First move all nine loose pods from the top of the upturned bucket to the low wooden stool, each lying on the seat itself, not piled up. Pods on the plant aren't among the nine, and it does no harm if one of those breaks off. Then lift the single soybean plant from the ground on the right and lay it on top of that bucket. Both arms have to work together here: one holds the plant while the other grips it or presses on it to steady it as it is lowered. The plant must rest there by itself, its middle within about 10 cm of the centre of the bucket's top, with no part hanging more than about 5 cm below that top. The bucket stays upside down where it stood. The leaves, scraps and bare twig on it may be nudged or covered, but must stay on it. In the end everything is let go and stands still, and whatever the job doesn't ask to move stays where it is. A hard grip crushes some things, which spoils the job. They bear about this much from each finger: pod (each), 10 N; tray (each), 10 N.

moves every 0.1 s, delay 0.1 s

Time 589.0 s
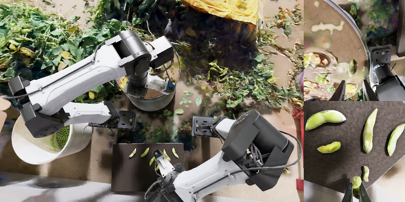C577 R512690214502600499584499554011 L482649294494600497477496403029

R492502492501504502500 L501500504501502495500
R492502492502504502500 L502500504501502495500
R492503492502503502500 L502500503501502495500
R493501495502502502500 L502498503501501495500
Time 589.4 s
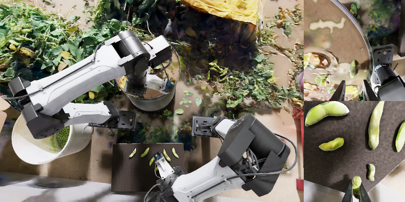C577 R512692211502600499586499551011 L482651295494600497477496403029

R493500498502501502500 L503496502502501495500
R494498500 L503495502501501495500
R494498500 L503496501501501496500
R494499500 L503496501501501496500
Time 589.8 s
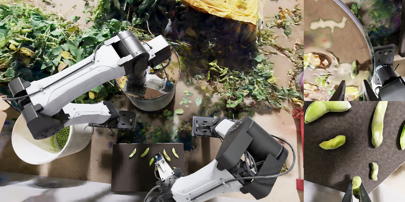C577 R511692211502600498586499550011 L482651295495600498477497403029

R494499500 L503496501501501496500
R495499501 L502497500500501497500
R497500503 L502498500
R499500504 L502499500
